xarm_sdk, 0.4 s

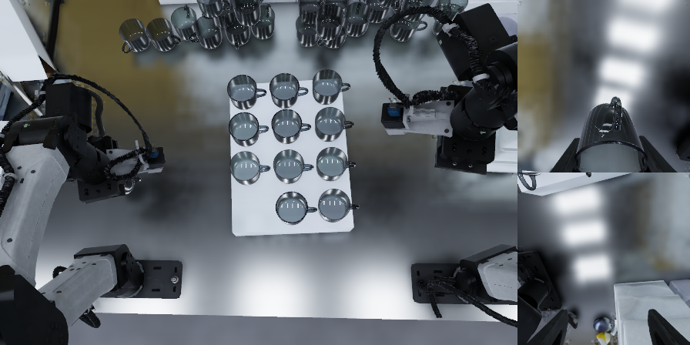R 203 -230 191, 1 0 -100, 99 -15 1, 73. L 177 329 72, 3 0 -100, -97 -22 -3, 52. Camera -15 8 851, 25 7 -96, 2 -100 -7
right.set_servo_cartesian([203.3, -230.2, 191.0, 179.7, -0.3, 81.3])
right.set_gripper_position(665)
left.set_servo_cartesian([176.9, 329.2, 72.3, -178.3, -0.3, -77.1])
left.set_gripper_position(467)

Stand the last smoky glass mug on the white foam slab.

right.set_servo_cartesian([203.2, -230.2, 191.0, 179.8, -0.3, 81.3])
right.set_gripper_position(675)
left.set_servo_cartesian([168.4, 328.3, 112.5, -179.2, -0.1, -77.1])
left.set_gripper_position(374)
